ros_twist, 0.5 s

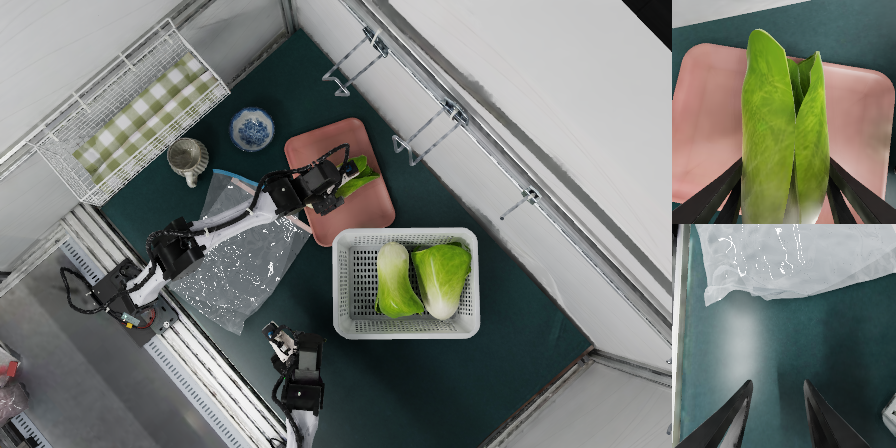R 212 -29 64, 0 49 -87, 100 -3 -1, 54. L 554 187 58, 47 -13 -87, -24 -97 1, 72. Camera 420 9 1398, 6 8 -100, 74 -67 -1

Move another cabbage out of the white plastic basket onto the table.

right_twist: {linear: {x: 0.051, y: 0.012, z: 0.096}, angular: {x: 0.04, y: -0.06, z: -0.15}}
right_gripper: {position: 0.055}
left_twist: {linear: {x: 0.001, y: 0.000, z: 0.000}, angular: {x: 0.00, y: 0.00, z: 0.00}}
left_gripper: {position: 0.032}
